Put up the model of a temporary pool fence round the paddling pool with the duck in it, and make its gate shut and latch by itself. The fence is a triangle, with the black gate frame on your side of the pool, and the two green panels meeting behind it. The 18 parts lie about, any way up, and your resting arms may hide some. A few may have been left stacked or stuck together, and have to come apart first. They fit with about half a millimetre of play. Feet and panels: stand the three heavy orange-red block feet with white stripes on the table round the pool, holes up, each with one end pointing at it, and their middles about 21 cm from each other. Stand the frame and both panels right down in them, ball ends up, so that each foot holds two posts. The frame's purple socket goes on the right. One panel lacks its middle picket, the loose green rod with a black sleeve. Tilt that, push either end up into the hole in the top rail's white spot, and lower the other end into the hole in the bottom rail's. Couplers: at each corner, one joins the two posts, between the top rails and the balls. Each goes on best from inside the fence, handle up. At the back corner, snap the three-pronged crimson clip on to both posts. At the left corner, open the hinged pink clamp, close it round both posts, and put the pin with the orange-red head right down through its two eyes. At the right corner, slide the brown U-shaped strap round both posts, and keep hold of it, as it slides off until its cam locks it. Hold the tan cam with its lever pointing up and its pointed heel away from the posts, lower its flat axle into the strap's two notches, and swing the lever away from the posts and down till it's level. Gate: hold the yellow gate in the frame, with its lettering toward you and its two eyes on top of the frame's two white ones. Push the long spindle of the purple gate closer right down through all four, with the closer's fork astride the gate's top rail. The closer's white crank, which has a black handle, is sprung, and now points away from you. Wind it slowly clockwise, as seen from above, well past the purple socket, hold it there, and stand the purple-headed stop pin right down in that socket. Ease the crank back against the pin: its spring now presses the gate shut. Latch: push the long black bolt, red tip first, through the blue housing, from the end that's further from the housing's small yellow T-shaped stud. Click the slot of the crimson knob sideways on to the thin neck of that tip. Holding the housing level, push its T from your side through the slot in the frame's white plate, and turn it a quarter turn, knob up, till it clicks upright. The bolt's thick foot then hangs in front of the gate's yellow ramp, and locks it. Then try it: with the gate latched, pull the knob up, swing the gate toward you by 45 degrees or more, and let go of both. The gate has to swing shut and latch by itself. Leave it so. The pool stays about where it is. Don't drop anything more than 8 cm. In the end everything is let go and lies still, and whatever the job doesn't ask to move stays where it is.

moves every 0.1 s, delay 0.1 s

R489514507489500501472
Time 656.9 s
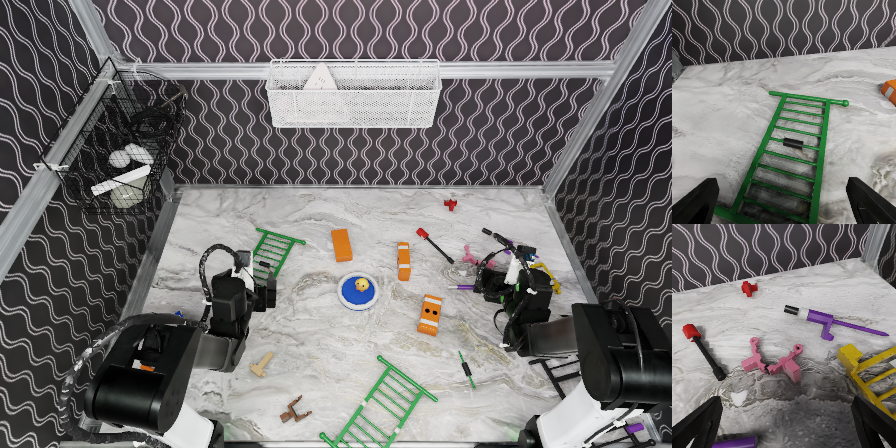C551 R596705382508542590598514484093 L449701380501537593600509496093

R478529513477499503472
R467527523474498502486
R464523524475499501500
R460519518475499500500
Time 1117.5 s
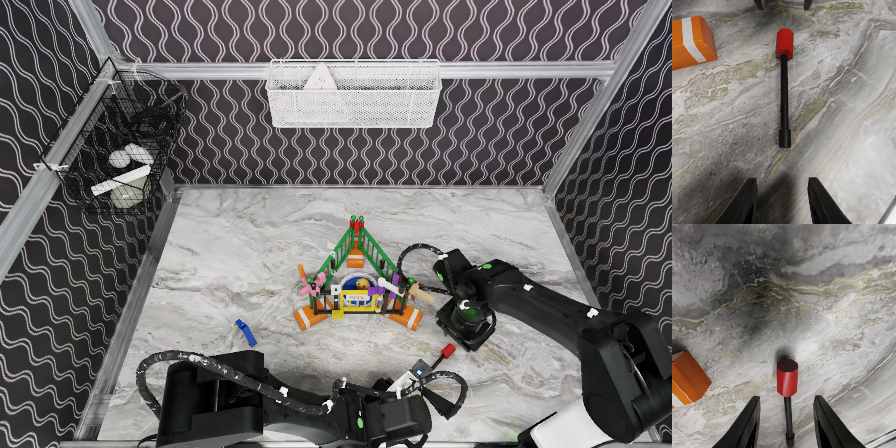C551 R562710339501600500565499424039 L536714312549570552570503429039

L504493504502500497500
L503495502
L502497500
hold
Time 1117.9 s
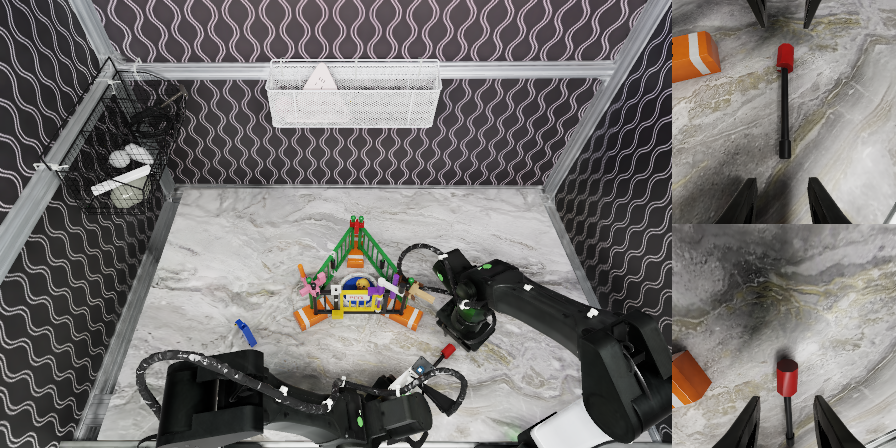C551 R562710339501600500565499424039 L537712313551567553570503429039

hold
hold
R498511505502499502500 L508505505499501499492
R495521510504499504500 L518510510498502499492
R495526509503499503500 L521515512498502499495
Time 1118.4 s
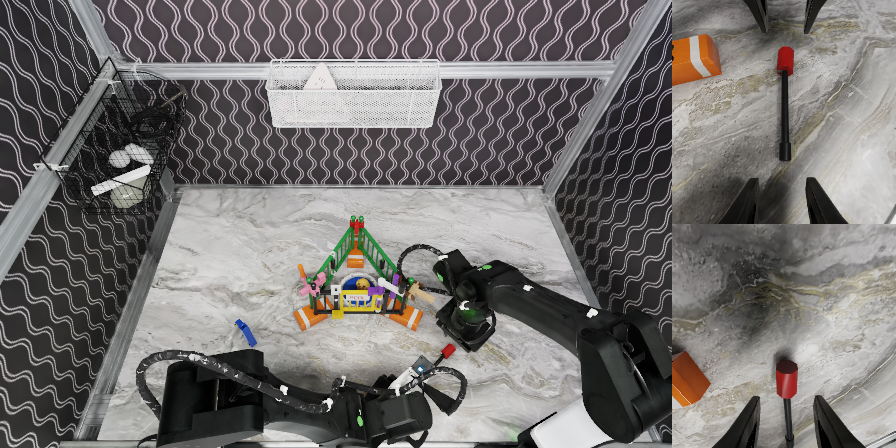C551 R563712339501600501565500424039 L538712315552566554571503430031

R495526510502499503500 L521519510497502500500
R497524504500499502500 L515520506497502501500
R499523498497499501500 L512520505497502502500
R498516497497499501500 L509516502498502501500
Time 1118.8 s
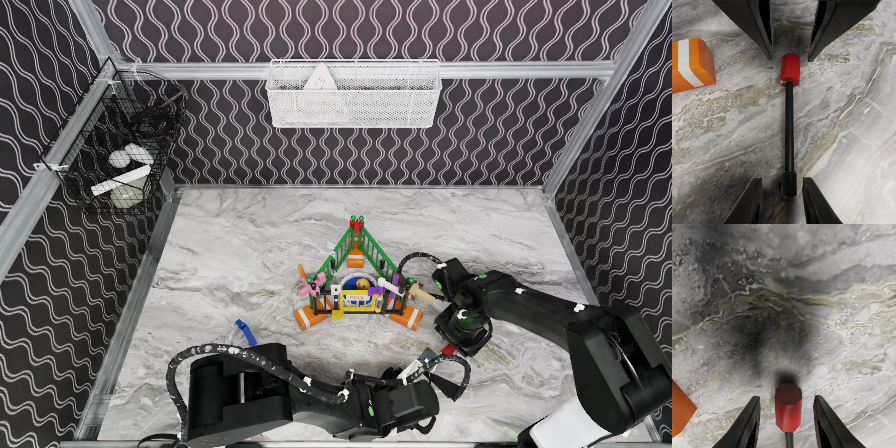C551 R563719339501600501564500424039 L542717319550567554572503430031

R497510500 L507512499498502501500
R496506502 L506508496498502500500
R496505501 L506506496498502500500
R497505501 L505507496498502501500
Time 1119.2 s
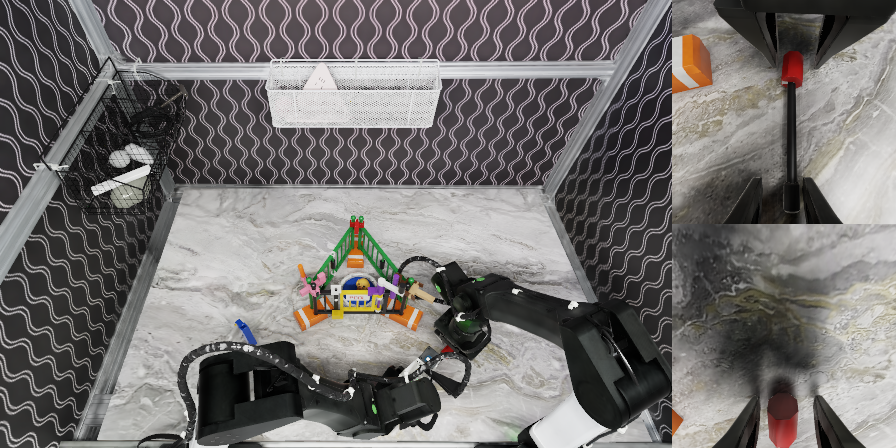C551 R563720339502600501565500424039 L543718320550567555572503430031

R497505500 L505507496497502501500
R497505500 L504507496498502501500
R498503500 L502505497
L500503498
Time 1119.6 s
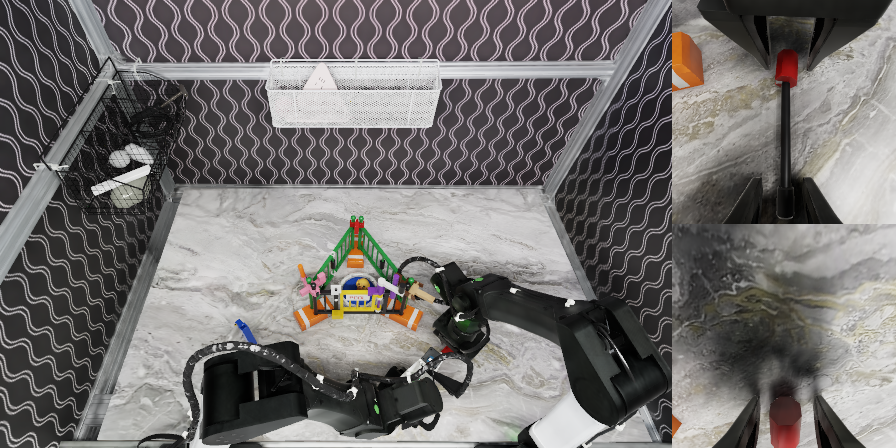C551 R563721339501600500565499424039 L544720320550568553571502429031

hold
hold
hold
R500500500500500500470 L500500500500500500474
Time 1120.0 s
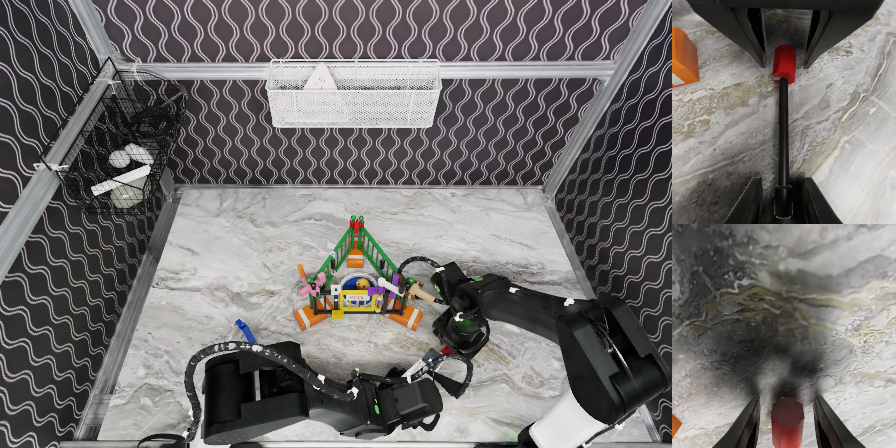C551 R562721339500600500565500424039 L544720319551569552570502429031

R500500500500500500470 L500500500500500500474
R500500500500500500484 L500500500500500500489
R500500499500500499491 L500500500500500500495
R500500500500500500491 L500500500500500500495
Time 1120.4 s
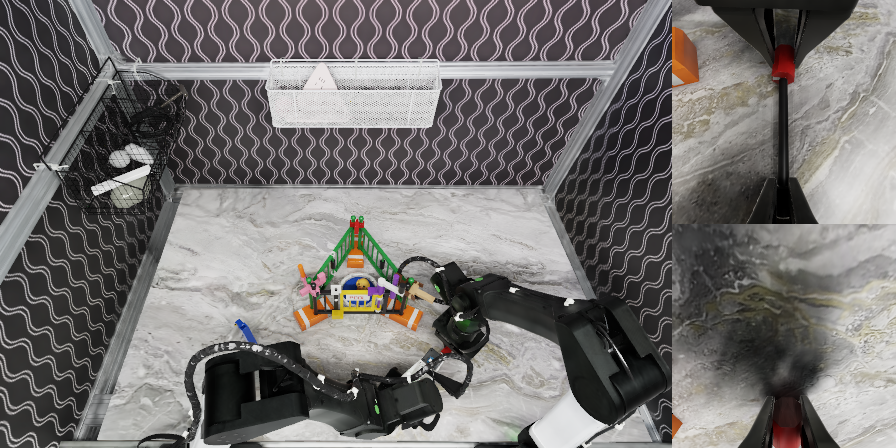C551 R562721339500600500565500424019 L544720319551569552570502429011

R500500500500500500491 L500500500500500500495
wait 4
R501498499 L500498500
R501496499 L500496500
R502496498 L500496500
R503496497 L500496500
R504496495 L500496500
R505496494 L499496500
R505496493 L499496500
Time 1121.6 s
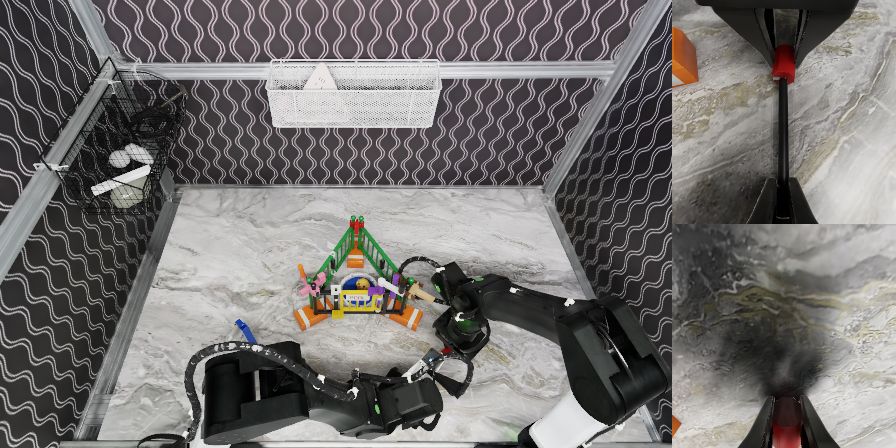C551 R563721339500600500565500424019 L544720319551569552570502429010

R505496493 L499497501
R506496492 L498497501
R507496491 L498497501
R509496489 L498497501
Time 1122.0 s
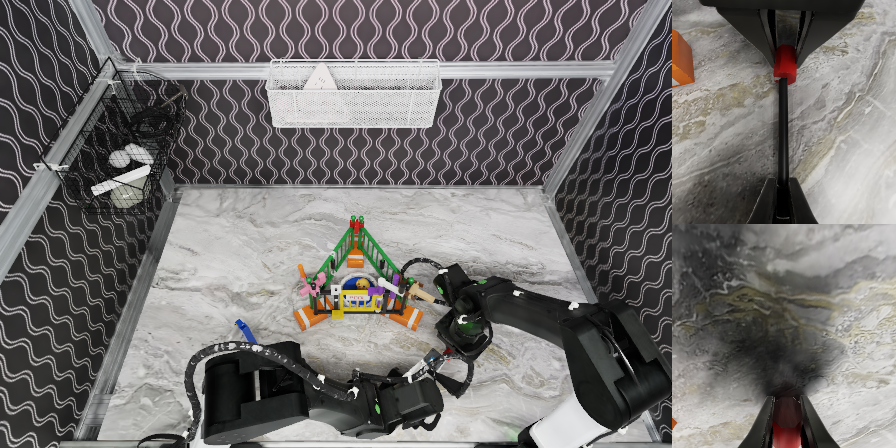C551 R564721338499600500565501424019 L544720319551569551570502428010

R509496489 L498497501
R508496491 L499498501
R505496494
R503496497
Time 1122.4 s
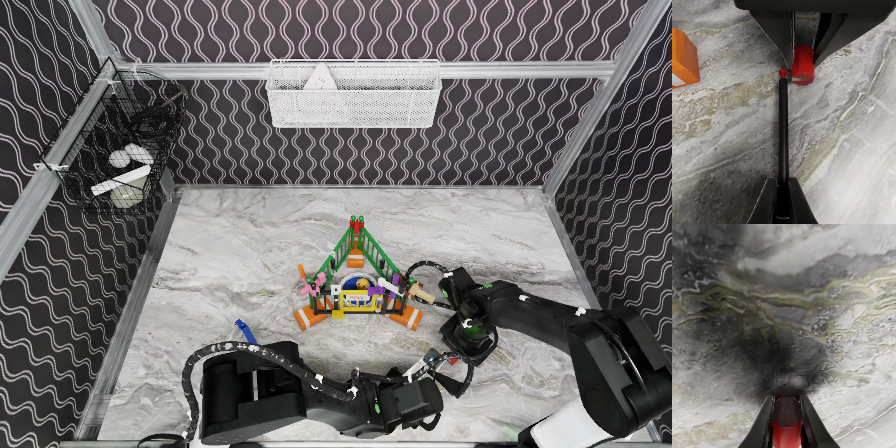C551 R565721335499600500565500424019 L544719319550569552570503429010

R502496497
R502496497
R502496497
R502496498
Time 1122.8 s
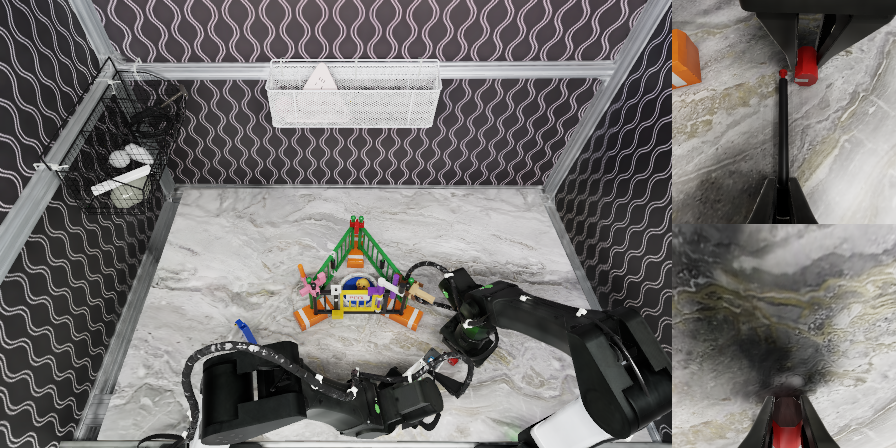C551 R566721335500600499565500424019 L544719319550569552570503429010

R501497500
hold
hold
hold
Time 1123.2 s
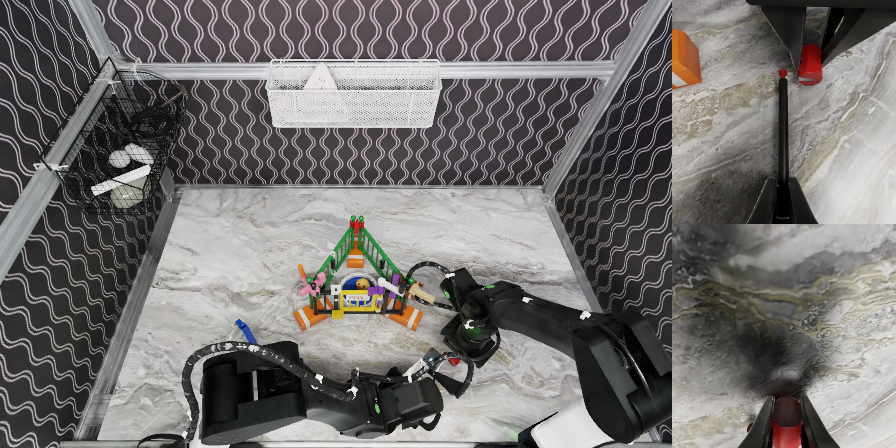C551 R566720334500600499565500424019 L544719319550569552570503429010

hold
hold
hold
hold
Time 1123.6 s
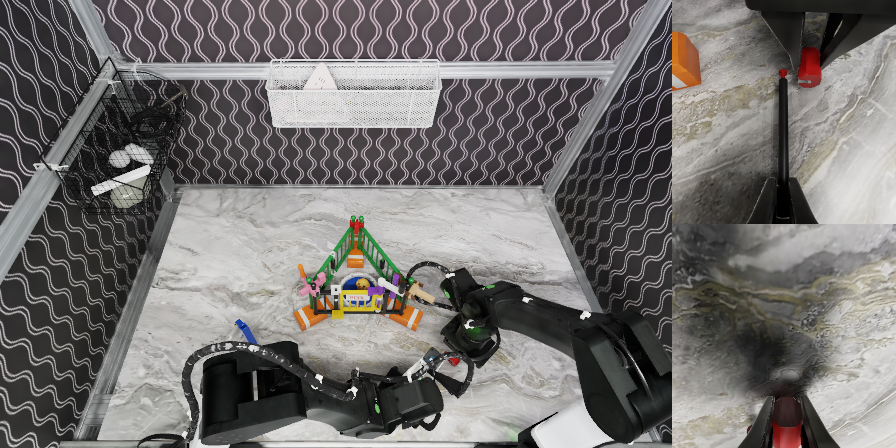C551 R566720334500600499565500424019 L544719319551569552570502429010

R504491492497500498490
R507483483493500496490
R514473488493505497490
R519467497495509498490
R528465514501516500490
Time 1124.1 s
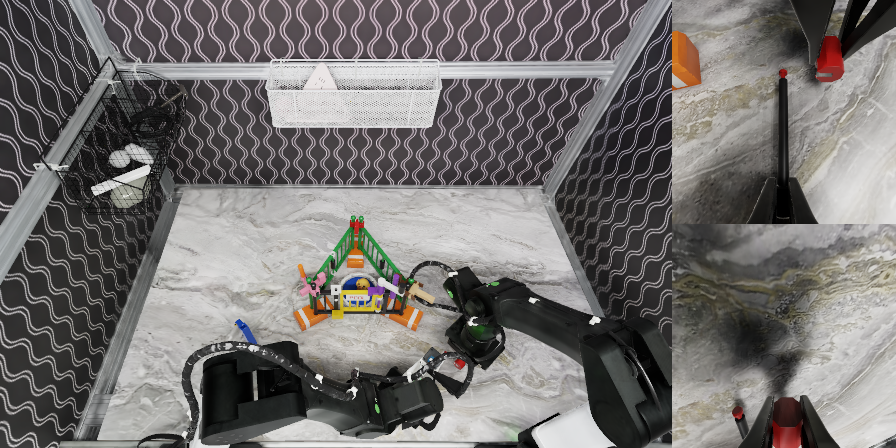C551 R569714332501600495562495422019 L544719319550569552570502429010

R534464524506519501490
R524475518505514501490
R511486509503506500490
R499496500
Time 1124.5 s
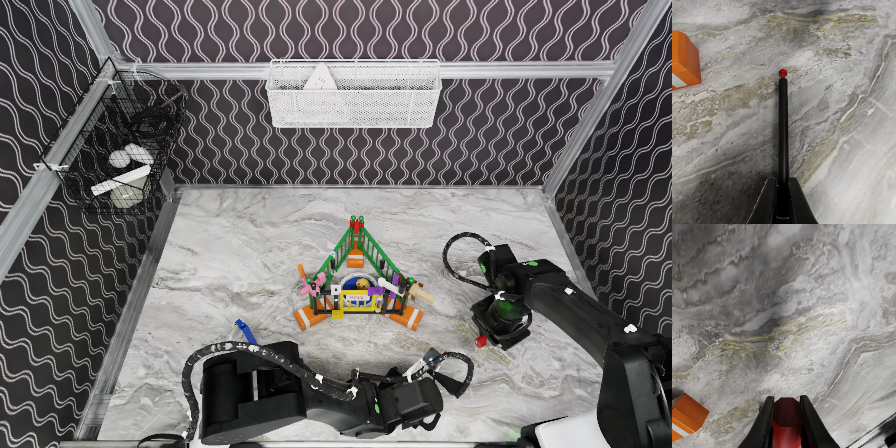C551 R579706338500600500547500412019 L544719319550569552570502429010

R497498500
R497498501
R497498502
R497498502
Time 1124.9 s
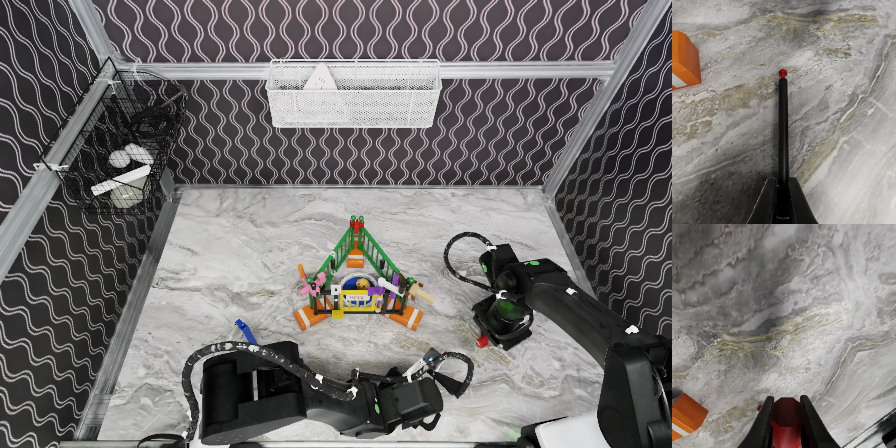C551 R579706337500600499547499412019 L544719319550569552570502429010

R498498503
R499499502
hold
hold
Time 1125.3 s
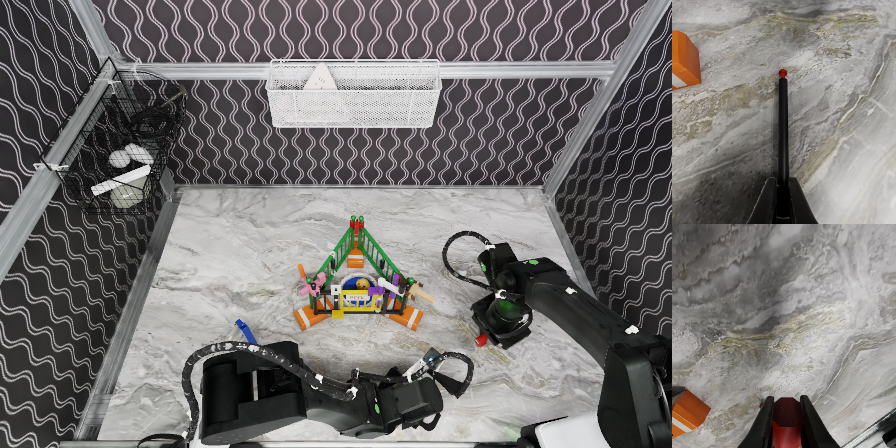C551 R578705338500600500548500412019 L544719319550569552570502429010

hold
L491499497498501506490
L482498494496501512490
R501500491495496500490 L472497482487505518490
R501500482491492500490 L467498470479509522490
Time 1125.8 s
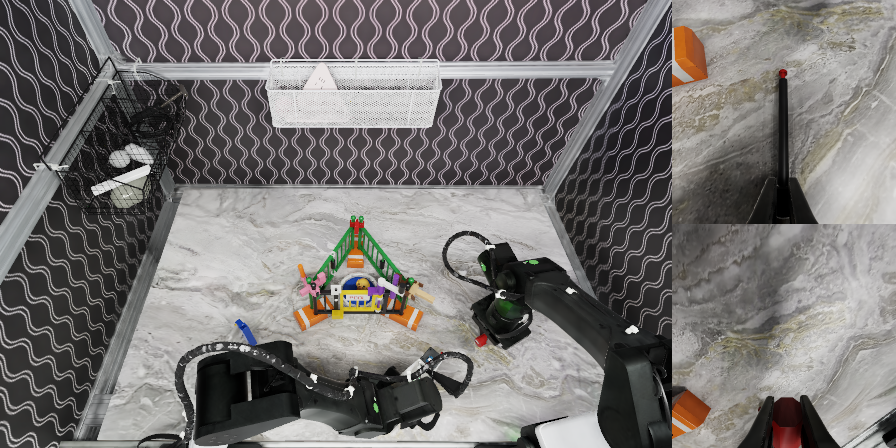C551 R578705338500600500548500412019 L540718318546573550569505428010

R493496471487479500490 L466481478470506518490
R483492462485468500490 L464465490465501515490
R476486456484457501490 L457450497462495512490
R475482452483451502490 L452444492460494510490
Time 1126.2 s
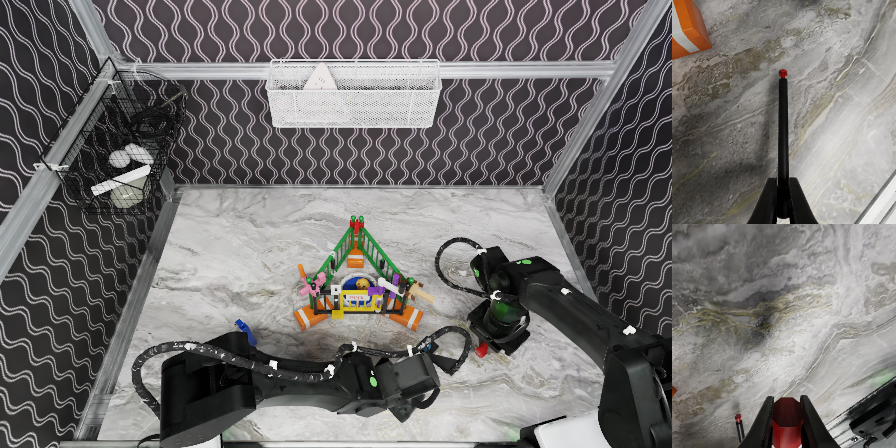C551 R574703330504599489570489429019 L533705318539588528569493428010

R479479451482449504490 L445443477458494509490
R481476450482448505490 L440442468457494508490
R483478455485447506490 L441437463457491504490
R482480460487446507490 L444431461457488500490
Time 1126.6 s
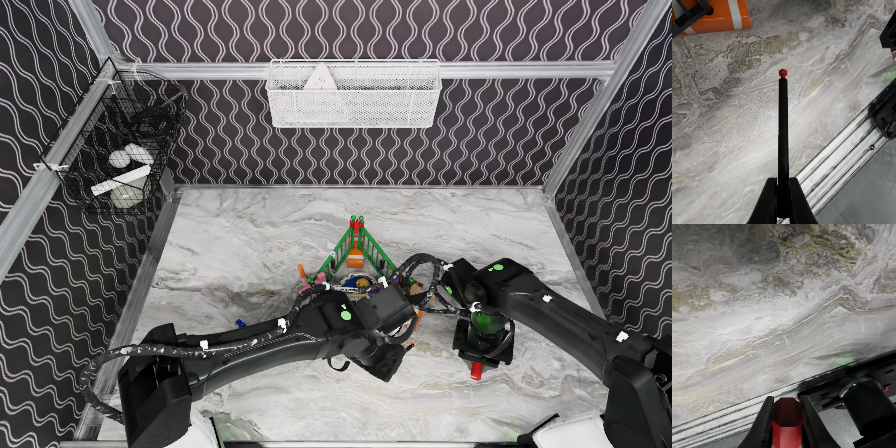C551 R565698318511597478596484478019 L519684317537593501576471441010

R475488476493445510490 L451429474461481493490
R468494490498443513490 L458429489464474488490
R458506508503443516490 L460441507466465486490
R449516521506443518490 L462452519466460485490
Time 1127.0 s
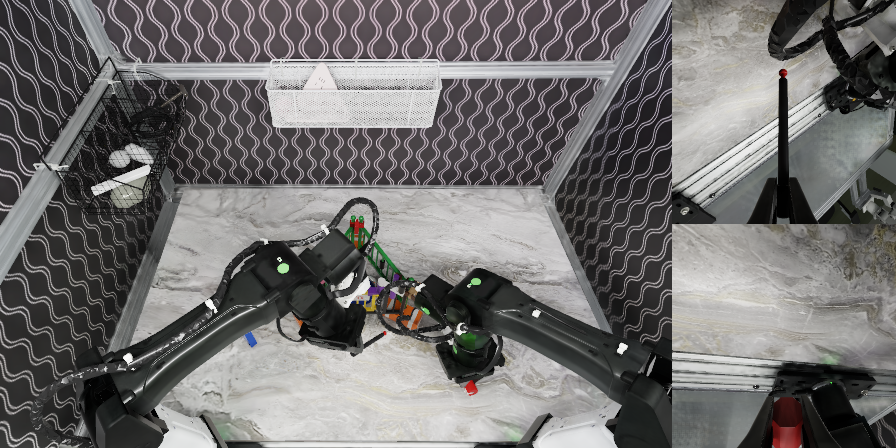C551 R556695313514598483594493535019 L505661320551585488582447476010

R441526532509444518490 L461461524465457485490
R435531537512444518490 L462464526466457483490
R435533537513447517490 L460464526471458481490
R435533535513449516490 L457463526475459480490
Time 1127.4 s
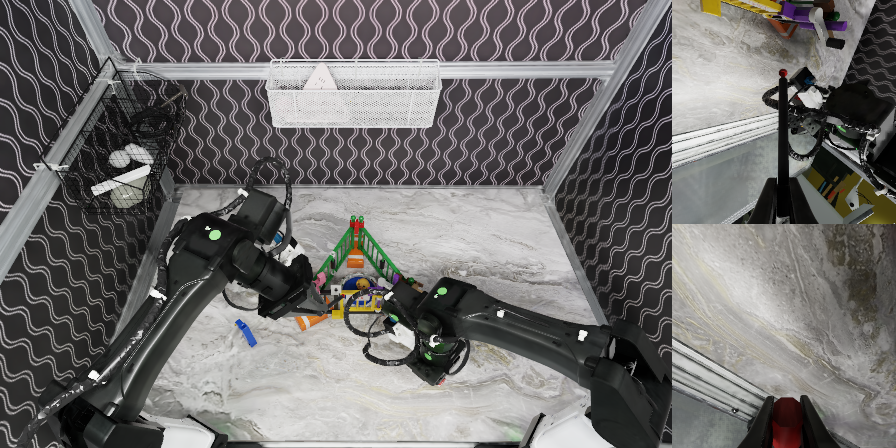C551 R539704320506600495562501578019 L490651334567574498571437532010

R446532525509459512490 L461468521483466483490
R456531516506468509490 L467473517488473486490
R475527507503480505490 L484482506492486490490
R490524501500489502490 L496487500494494492490
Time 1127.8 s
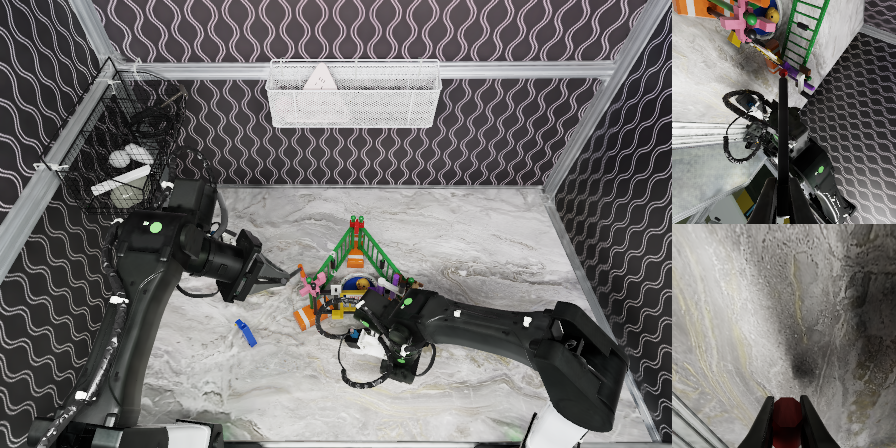C551 R527714325500600501532499595019 L475645343572567516547435560010

R498516499499494501490 L504491496495499494490
R502512497499497500490 L505492495496501495490
R501509497 L504492495496501495490
R501507497 L504492495497501495490
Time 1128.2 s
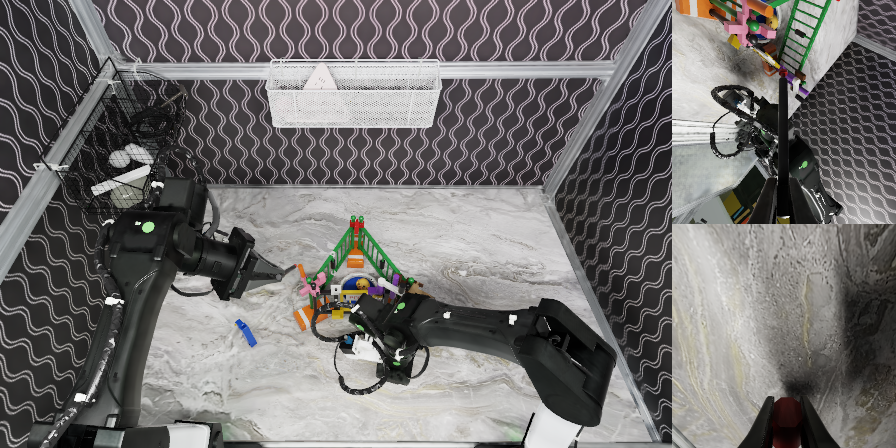C551 R526717326500600502528498596019 L475644343573566516545435562010

R501507497 L503494497497501496490
R501507496 L502498499497500497490
R501506497
R500504498 L500502502
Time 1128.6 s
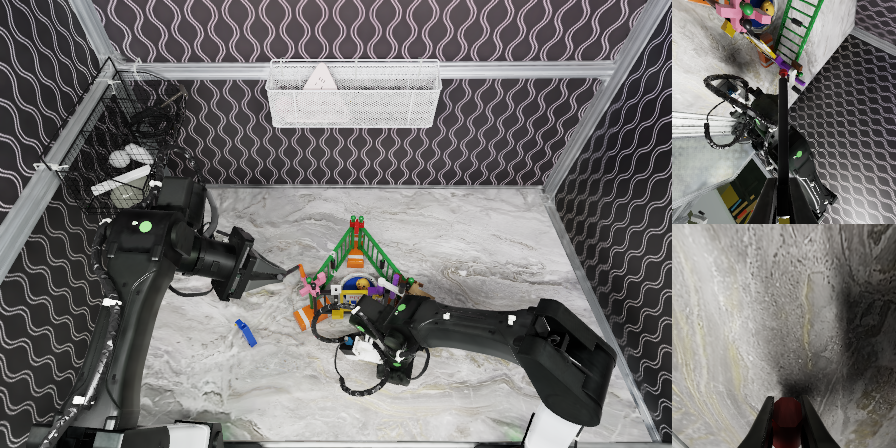C551 R527718325500600502528498596019 L476642341576564514543435562010

R500502499 L499503502
L499502502
L499502501
hold
